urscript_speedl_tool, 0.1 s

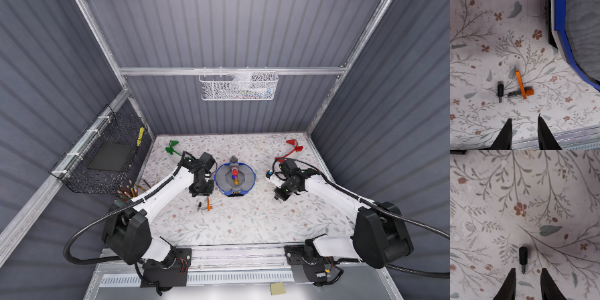R 272 739 320, -11 98 16, 75 -2 67, 26. L -97 681 295, 12 99 4, 99 -11 -10, 24. Camera 792, -1 77 64, 100 1 0

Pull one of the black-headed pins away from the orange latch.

speedl(in_tool([0.000, 0.000, 0.000, 0.00, 0.00, 0.00]), a=5) # right
rq_move(184) # right
speedl(in_tool([-0.025, -0.029, 0.038, 0.08, -0.02, 0.11]), a=5) # left
rq_move(186) # left
